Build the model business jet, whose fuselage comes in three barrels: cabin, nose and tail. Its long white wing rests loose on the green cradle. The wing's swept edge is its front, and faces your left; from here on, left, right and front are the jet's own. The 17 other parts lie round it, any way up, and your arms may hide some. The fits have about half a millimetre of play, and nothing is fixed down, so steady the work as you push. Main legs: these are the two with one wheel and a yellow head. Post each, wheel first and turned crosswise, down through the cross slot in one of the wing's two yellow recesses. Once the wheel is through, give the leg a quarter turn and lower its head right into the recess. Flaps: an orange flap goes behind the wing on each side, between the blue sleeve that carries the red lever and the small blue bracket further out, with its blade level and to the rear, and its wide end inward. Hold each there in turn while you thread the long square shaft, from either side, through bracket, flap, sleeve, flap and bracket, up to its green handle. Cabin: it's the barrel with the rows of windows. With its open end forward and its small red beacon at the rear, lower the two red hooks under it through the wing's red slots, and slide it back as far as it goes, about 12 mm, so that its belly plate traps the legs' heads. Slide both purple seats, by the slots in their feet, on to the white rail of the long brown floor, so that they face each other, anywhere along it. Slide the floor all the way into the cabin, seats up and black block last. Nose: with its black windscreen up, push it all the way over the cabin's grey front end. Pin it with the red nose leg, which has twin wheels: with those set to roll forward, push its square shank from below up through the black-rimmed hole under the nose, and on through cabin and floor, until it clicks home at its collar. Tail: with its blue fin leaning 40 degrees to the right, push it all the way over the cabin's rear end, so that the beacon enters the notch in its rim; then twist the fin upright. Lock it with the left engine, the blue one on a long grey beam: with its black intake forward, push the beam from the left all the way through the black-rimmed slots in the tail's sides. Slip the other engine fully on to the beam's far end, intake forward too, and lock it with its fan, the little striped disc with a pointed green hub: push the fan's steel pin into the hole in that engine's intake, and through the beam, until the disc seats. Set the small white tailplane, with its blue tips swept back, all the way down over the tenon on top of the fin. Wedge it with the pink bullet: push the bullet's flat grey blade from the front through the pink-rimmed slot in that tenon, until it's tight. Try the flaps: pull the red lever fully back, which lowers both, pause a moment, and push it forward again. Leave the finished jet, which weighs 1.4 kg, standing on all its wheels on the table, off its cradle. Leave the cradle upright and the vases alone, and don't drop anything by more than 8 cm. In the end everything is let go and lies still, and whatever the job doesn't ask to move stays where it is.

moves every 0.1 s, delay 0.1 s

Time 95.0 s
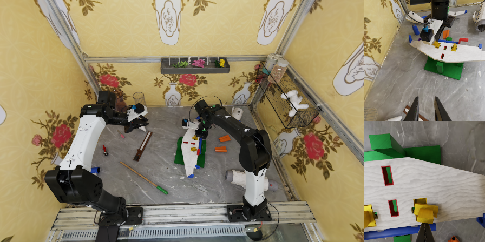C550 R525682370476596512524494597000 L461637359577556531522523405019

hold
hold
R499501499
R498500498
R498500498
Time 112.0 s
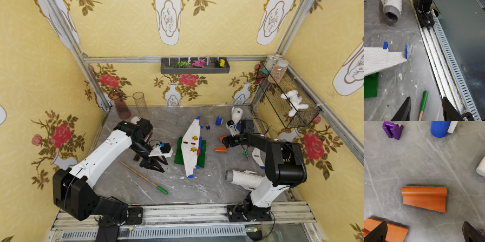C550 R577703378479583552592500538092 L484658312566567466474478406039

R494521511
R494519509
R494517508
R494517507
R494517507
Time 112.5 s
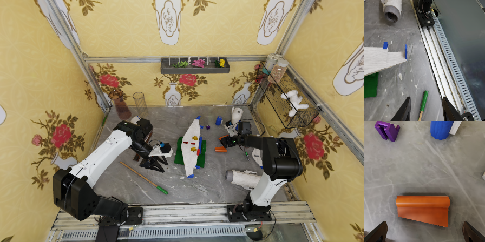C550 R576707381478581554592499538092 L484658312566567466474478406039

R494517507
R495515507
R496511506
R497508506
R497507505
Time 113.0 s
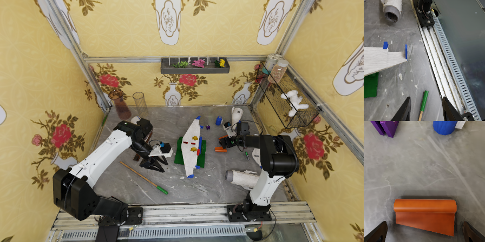C550 R575710381478582553592500538092 L484658312566567466474478406039

R497507505
R497507504
R497507504
R498506504499502499495
R500502504500502499495
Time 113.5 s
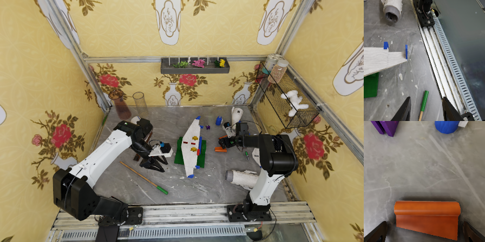C550 R574712382478582553592501538091 L484658312566567466474478406039

R501502502500501499494
R501501500500501500494
R501501500500500500494
R501501499499500500494
R501501499499500500494
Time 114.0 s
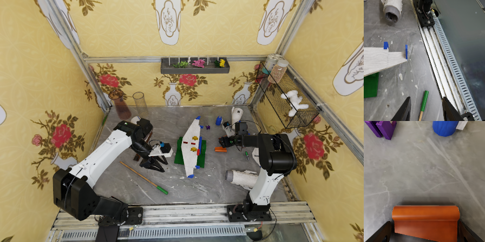C550 R574712383479582554593500537081 L484658312566567466474478406039

R501501499499500500494
R501501498499500500494
R501501498499500500494
R501501498499500500494
R500501498499500500494
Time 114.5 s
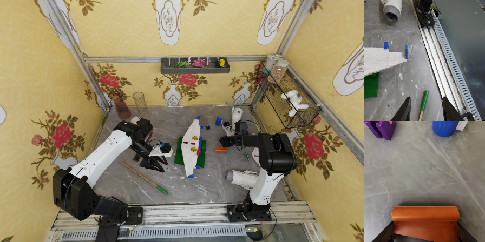C550 R574712383479582554593500537071 L484658312566567466474478406039

R500501498499500500494
R500501498499500500495
R500501498499500500495
R500501498499500500507
hold
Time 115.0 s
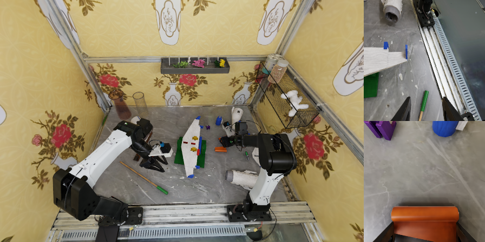C550 R574712383479582553593500537070 L484658312566567466474478406039

R500501498
R500501498
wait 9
R500493499 L497510498504502505500
R500485499 L495520496508505511500
R501477500 L492529494511507516500
R501470500 L490535492513508519500
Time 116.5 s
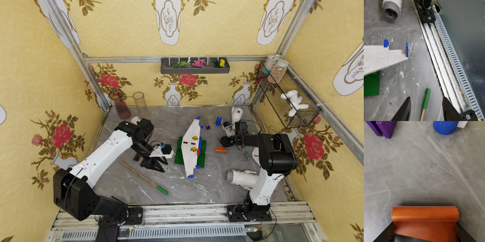C550 R574711381479584550593502537070 L484661311561572467471481406039

R501471506504500500500 L487536493515507520500
R500473511507500499500 L486536495517507520500
R500478513508500499500 L486535497517506520500
R500480514508500500500 L486535499517506520500
R501480515509500500500 L486535500517506520500
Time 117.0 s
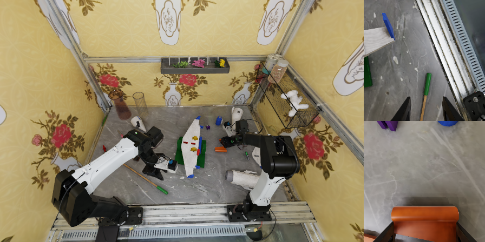C550 R574709378479586546593503537070 L481674307537589473463488408039

R500479516509500500500 L485534500518506520500
R500480516509500500500 L485533500518506519500
R500483514508500500500 L485532501519506519500
R500490509506500500500 L486530503518505518500
R500497504 L488526504517504516500
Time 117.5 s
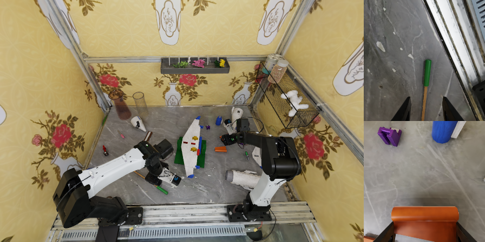C550 R574704382479582553593500537070 L478687304512598486454493411039

L489522505515502513500
R500503499 L490516506511501510500
R500503498 L490515505509500509500
R500503497 L491514504507500508500
R500504497 L491515501507501509500
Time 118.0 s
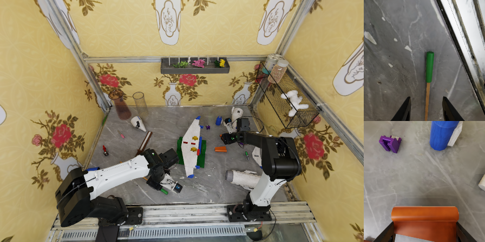C550 R574703383479581554593499537070 L477692305501600499451499413039

R499504497 L491515500506501509500
R499504497 L491515500506502508500
R499503497 L490514500506501508500
R500503497 L491512500505501507500
R500503497 L492509501504500505500
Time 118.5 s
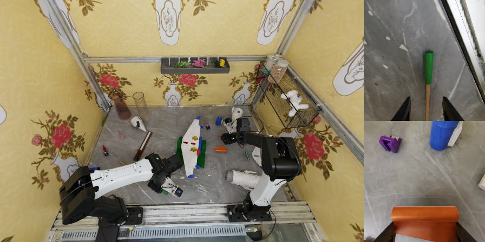C550 R574703383479581554593500537070 L476696304493600503448500414039

R500503498 L492506502503500504500
R500503498 L492505501503499503500
R500502499 L493505500502499503500
R500502499 L493505500502500503500
L494503500
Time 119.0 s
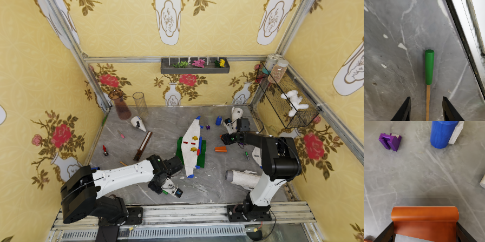C550 R574704383479582554593500537070 L475697305491599505449500414039

L496501500
L498500500
hold
hold
hold
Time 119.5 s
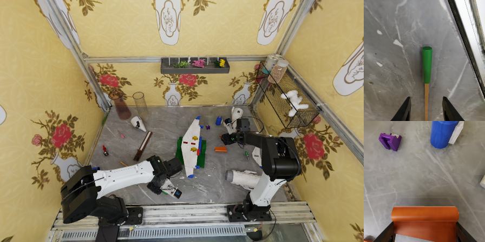C550 R574704383479582554593500537070 L474697305489599506448500414039

L499511501
L498520501500499500500
L498522502
L501521503
L503519504
L502518504
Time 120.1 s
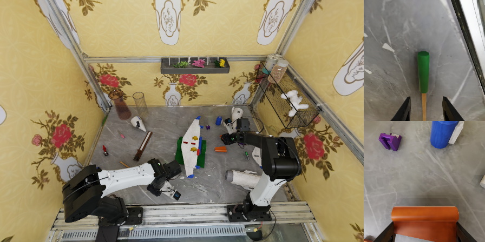C550 R574704383479582554593500537070 L472704304489599506448500414039

L502516503
L502514503
L501512503
L500512503
L499512503
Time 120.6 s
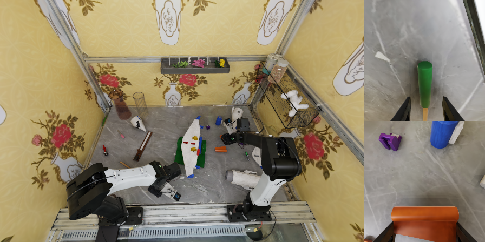C550 R574704383479582554593500537070 L473709304490599507448501414039

L499511503
L499508503
L499505503
L499504502
L498503502
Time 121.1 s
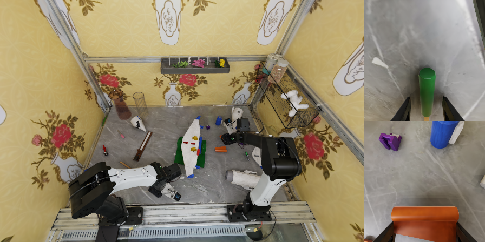C550 R574704383479582554593500537070 L473711305491599507449501414039

L497503501499500501460
L498502500499500500460
L499501500499501500483
L500500499499501500487
L500500499499500500487
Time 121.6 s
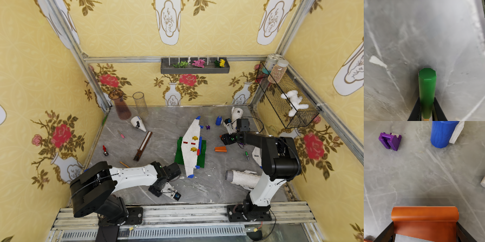C550 R574704383479582553593500537070 L473711305490599507449500414013

L500500499499500500487
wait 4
L500487499
L500475499
L504462498500502499490
L511452498502504498490
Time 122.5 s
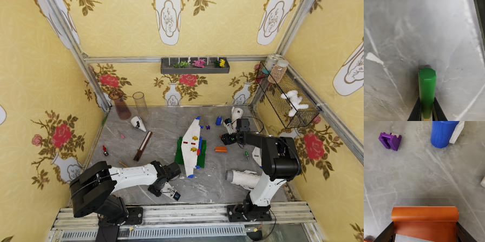C550 R574704383479582553593500537070 L472708305489599505449498414013

L522456493504510496490
L529465488504514497490
L529475485504516498490
L531476485505516497490
L534477485505516497490
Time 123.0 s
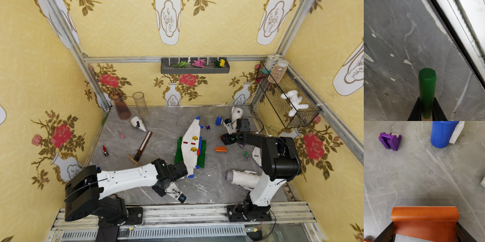C550 R574704383479582553593500537070 L483696302496599510436505423013

L534478485506516497490
L534478483506516496490
L533477480506516495490
L533477478506517495490
L533476476506516494490
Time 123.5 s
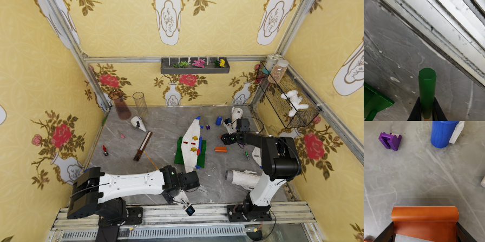C550 R574704383479582553593500537070 L497690293504599513421511439013

L531476474506516494490
L530476472506516494490
L522480481505511496490
L520481480505511495490
L520480476505512495490
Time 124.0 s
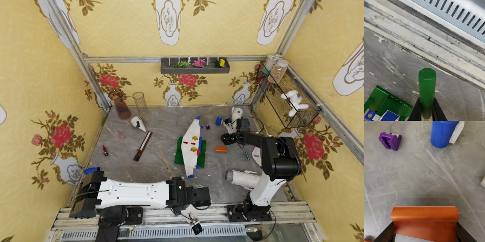C550 R574704383479582553593500537070 L508684282512598514412517456013

L523477469506514494490
L521479474505512494490
L519480474504511493490
L517479472504511493490
L520477466504513493490
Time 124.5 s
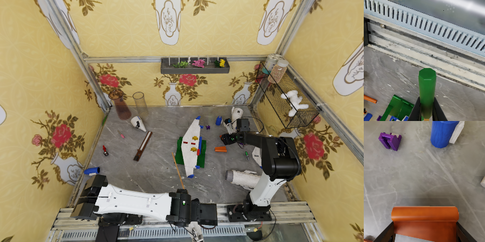C550 R574704383479582553593500537070 L513679272518597514407521471013

L518479470503511493490
L514481473503510493490
L511482474503510494490
L512479470503511493490
L514478466503512492490
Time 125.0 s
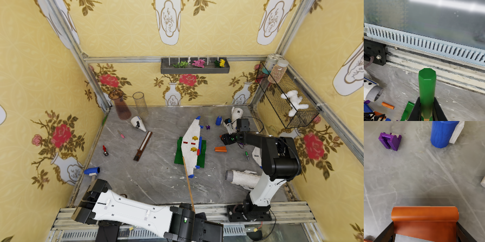C550 R574704383479582553593500537070 L518674259525596512405526486013

L510486466503511494490
L506494468502510496490
L504500469502510498490
L504501468501510498490
L502505472501509500490
